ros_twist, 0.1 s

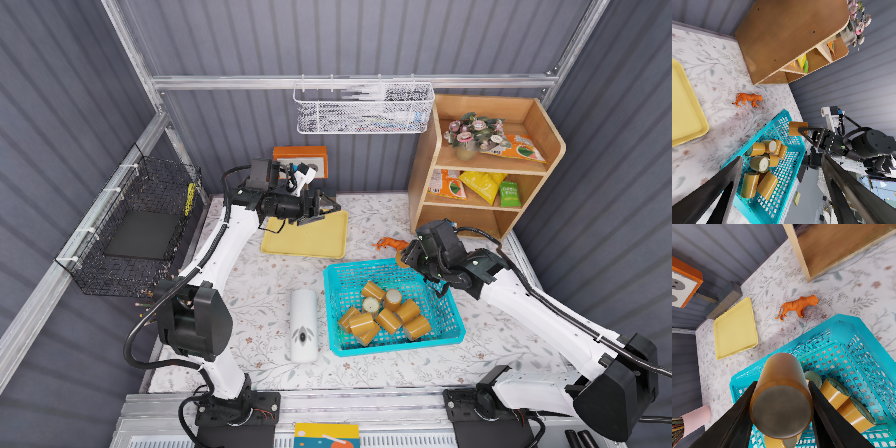R 310 -140 202, 64 17 -75, -34 -81 -47, 50. L 389 79 299, 22 -87 -43, -38 -49 78, 79. Camera -123 60 873, 63 0 -77, -2 -100 -1

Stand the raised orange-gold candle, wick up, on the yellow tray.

right_twist: {linear: {x: 0.063, y: 0.055, z: 0.062}, angular: {x: 0.52, y: -0.46, z: -0.02}}
right_gripper: {position: 0.007}
left_twist: {linear: {x: 0.020, y: -0.026, z: 0.010}, angular: {x: -0.15, y: 0.38, z: 0.08}}
left_gripper: {position: 0.078}
